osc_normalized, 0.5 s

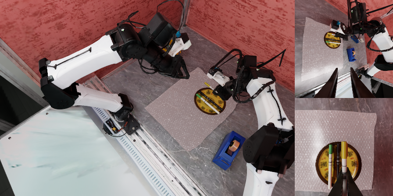R 402 80 76, 0 43 -90, 100 1 0, 7. L 217 169 284, 52 -54 -66, -4 -79 61, 29. Camera -99 -10 738, 31 37 -87, 75 -66 -2

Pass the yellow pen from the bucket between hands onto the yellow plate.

[-0.001, -0.001, 0.004, 0.003, -0.002, -0.001, 1.00, -0.002, -0.001, -0.004, 0.001, -0.001, -0.004, 0.36]
